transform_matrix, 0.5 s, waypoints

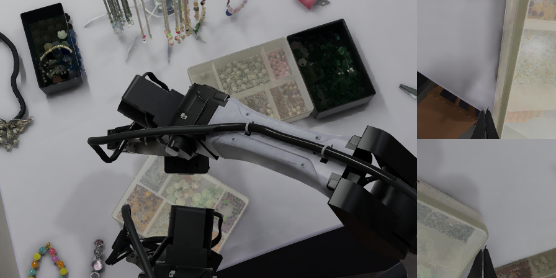R 384 -12 29, 15 6 -99, 87 -49 10, 0. L 209 77 22, 11 -6 -99, 52 -85 11, 0. Camera 163 70 1007, 21 -12 -97, -51 -86 0
right matrix: 0.480 0.865 0.146 0.384 0.869 -0.492 0.056 -0.012 0.121 0.100 -0.988 0.029; gripper: 0.000
left matrix: 0.846 0.523 0.109 0.209 0.530 -0.845 -0.062 0.077 0.060 0.110 -0.992 0.022; gripper: 0.000

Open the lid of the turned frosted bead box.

right matrix: 0.411 0.855 0.318 0.389 0.901 -0.434 0.002 -0.029 0.139 0.286 -0.948 0.069; gripper: 0.040
left matrix: 0.842 0.493 0.220 0.205 0.539 -0.797 -0.274 0.084 0.040 0.349 -0.936 0.053
